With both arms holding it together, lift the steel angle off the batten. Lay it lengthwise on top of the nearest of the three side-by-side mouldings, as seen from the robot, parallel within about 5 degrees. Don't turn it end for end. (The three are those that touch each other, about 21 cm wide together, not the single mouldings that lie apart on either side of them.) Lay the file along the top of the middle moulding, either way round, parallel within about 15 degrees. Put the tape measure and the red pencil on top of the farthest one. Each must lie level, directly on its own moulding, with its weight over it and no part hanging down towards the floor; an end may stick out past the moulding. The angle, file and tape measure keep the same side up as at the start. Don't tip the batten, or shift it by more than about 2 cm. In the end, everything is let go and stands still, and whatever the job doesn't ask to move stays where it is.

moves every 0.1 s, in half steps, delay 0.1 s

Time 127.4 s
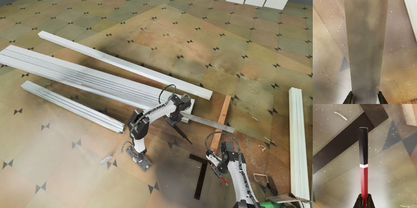C554 R591751311505600497582498557006 L529742385498600502573500568029

R431528534500480500495 L495516592500480503490
R432530535500480500495 L493518593501480501490
R431528534500478500495 L493516593501480501490
R429528535500478500495 L492516594501478501490
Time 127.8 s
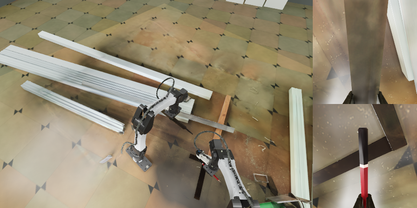C554 R580753315505600498574498567006 L528744399498600501564500577028

R429528535500478500495 L493516596501478501490
R428530534500478500495 L490518593501478501490
R428530534500478500495 L488520593500476503490
R426530532500476500495 L488520593500476503490
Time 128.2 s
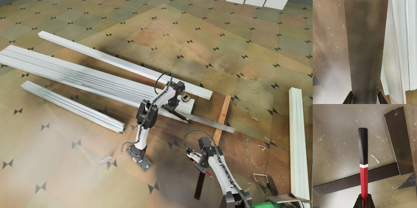C554 R569755319505600499565497576006 L527745414498600502555499584028

R428532531500476500495 L488520593500474503490
R429536530499474499495 L486526589500474503490
R429540530497474500495 L485532587497472503490
R429542530497474500495 L484536586497472503490
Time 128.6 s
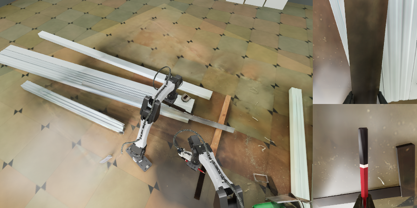C554 R558758323505600500555497584006 L526747430499600503545497589028

R434550526499478499495 L484550577496476504490
R443554520499484499495 L485558560496482504490
R451554518499488499495 L488560546496486504490
R462550518500492500495 L490554539497488503490
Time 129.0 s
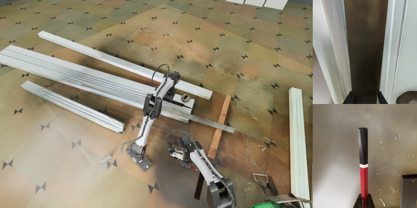C554 R549763326506600500546498589006 L524753441498600503536498593028

R474538516 L493536531500492503490
R478536515 L495534527501492501490
R480538510 L495534524501494501490
R478542509 L495538524501494501490
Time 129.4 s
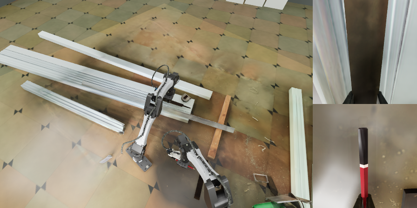C554 R546766328505600501544497590006 L524757444498600501534500594028

R480542508 L496542525
R483540505 L495542524
R484538504 L496540522
R486536502 L495536521
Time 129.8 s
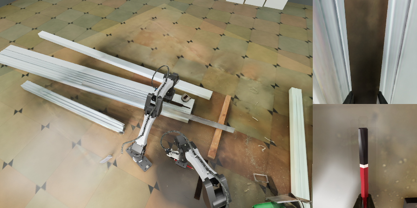C554 R544768329505600501543497590006 L524759445498600501534500594028

R486536502 L495538518
R486538499 L494542517
R489536500 L494538514
R490532498 L492536512
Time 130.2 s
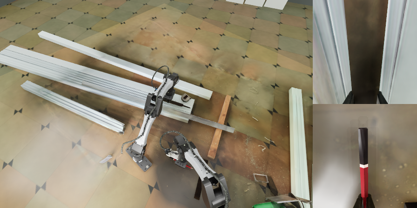C554 R544770329505600502543497590006 L524761447498600502533499594028

R490528498 L493532510
R492528497 L493532510
R492528497 L491532508
R492528497 L491532508
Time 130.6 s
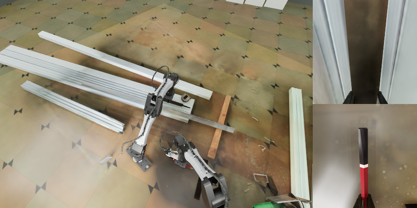C554 R543770330505600502543496590006 L524761447498600502533498594028

R494526497 L493528507
R497516497 L495518507
R499506499 L498506504
hold
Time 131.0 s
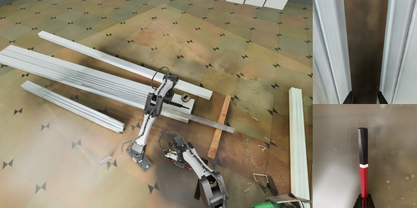C554 R542773329505600500543497590006 L523765448497600501532500595029

R502502496
R502502496
R502502496
hold
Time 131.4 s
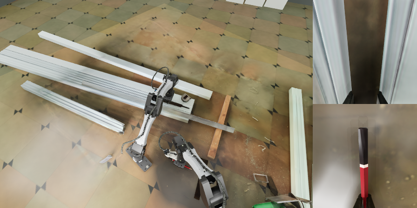C554 R542773329505600500543497590006 L523765448497600502532499595029

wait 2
R501500499499500499514 L500500497500500500514
R500500500500500500512 L501500499500500500512
R500494500500500500523 L501494499500500500525
R500488500500500500514 L499488493497500500514
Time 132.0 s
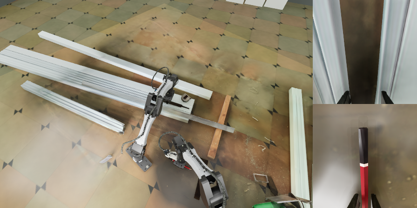C554 R542774329505600500543498590020 L523765449497600503532498595042

R500460500500500500508 L499460493501500499508
R501432499 L499432493504500499500
R527402488501506501500 L506402468507510496500
R552382474504512504500 L511382438509520495500
